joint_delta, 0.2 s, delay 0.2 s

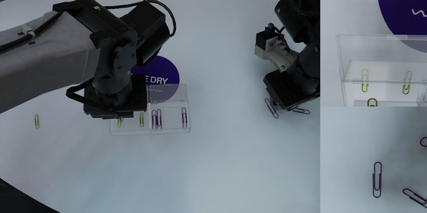R joints 17 92 61 -60 1 -4, 252 -228 59, -2 -1 -100, 37 -93 0, 24. L joints -44 106 77 -62 1 -45, 244 83 55, -2 2 -100, 2 -100 -2, 7. Camera 55 18 567, 36 -2 -93, -4 -100 0

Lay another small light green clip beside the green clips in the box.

R499501506500498504499 L497489496502500502496
